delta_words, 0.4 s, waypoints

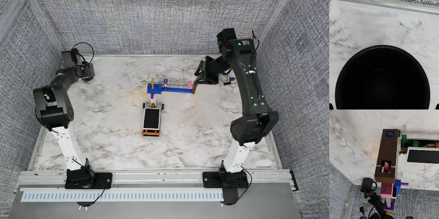R 146 643 507, -54 83 16, -12 12 -99, 35. L -434 840 707, -13 71 69, 98 0 19, 92. Camera 923, 2 87 48, 100 -2 0

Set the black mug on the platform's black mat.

R right 0 tipaway 0 close 1 L left 2 away 6 tipaway 1 open 1
